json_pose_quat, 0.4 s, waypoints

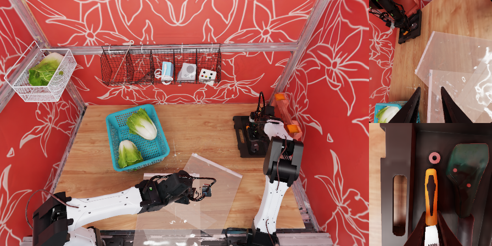R 489 -404 25, 34 4 -94, 7 -100 -2, 21. L 198 -72 146, 48 -53 -69, -83 -3 -56, 39. Camera -92 -48 913, 61 0 -79, -1 -100 -1
{"right": {"position": [0.489, -0.404, 0.025], "rotation": [0.014, -0.984, -0.034, -0.172], "gripper": 0.021}, "left": {"position": [0.198, -0.072, 0.146], "rotation": [0.009, -0.600, 0.698, -0.391], "gripper": 0.039}}

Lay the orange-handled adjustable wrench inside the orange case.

{"right": {"position": [0.501, -0.406, 0.026], "rotation": [0.007, -0.980, -0.031, -0.198], "gripper": 0.000}, "left": {"position": [0.197, -0.072, 0.146], "rotation": [0.008, -0.600, 0.697, -0.392], "gripper": 0.040}}
